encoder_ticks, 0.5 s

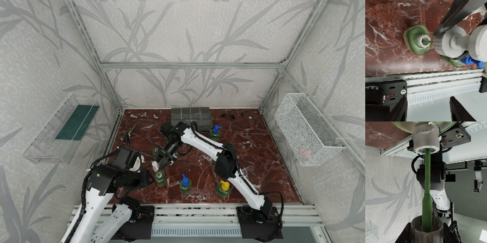R joints 53 144 140 -79 -68 101, 171 188 194, -72 60 -36, -65 -75 5, 32. L joints -20 41 58 -86 17 -32, 99 218 210, 21 -37 -90, 12 -91 40, 47. Camera -115 56 886, 64 1 -77, 1 -100 -1
2654,3685,3642,1151,1271,3202,32,1817,2517,2703,1073,2238,1689,47

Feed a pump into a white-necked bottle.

2654,3644,3523,1254,1271,3202,0,1817,2517,2703,1073,2238,1689,46
